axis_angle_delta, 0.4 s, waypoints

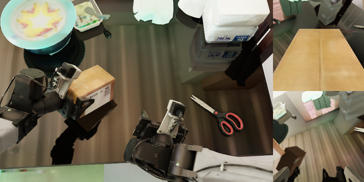R 211 -105 124, 82 -3 -57, -24 -93 -29, 91. L 307 119 106, 44 -68 -58, -72 -66 23, 81. Camera -4 -4 858, 38 -5 -92, -6 -100 4

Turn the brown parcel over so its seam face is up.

right position: 0.0 0.0 0.0; rotation: 0.09 -1.00 0.00 0.3; gripper: 9.2
left position: 1.3 -0.4 2.9; rotation: -0.34 -0.85 -0.39 26.5; gripper: 7.0
